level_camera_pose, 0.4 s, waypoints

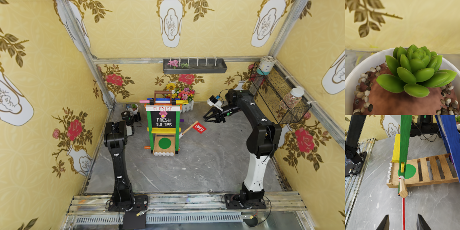R 181 626 507, -90 42 -12, 0 27 96, 31. L -322 839 750, -5 28 96, 100 0 5, 81. Camera 889, -1 76 65, 100 1 0
R545657377410542488500527596031 L420710437495528596600500505081

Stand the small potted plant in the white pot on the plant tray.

R545656377410542488500527596032 L421699425495527596600501505076
